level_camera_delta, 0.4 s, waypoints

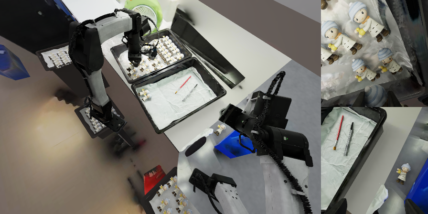R 272 495 206, 2 81 59, 86 29 -43, 70. L -135 585 564, -7 100 -4, 6 -4 -100, 27. Camera 721, 0 90 45, 100 0 0

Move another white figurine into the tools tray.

R500500500500500500499 L471525565504497499488
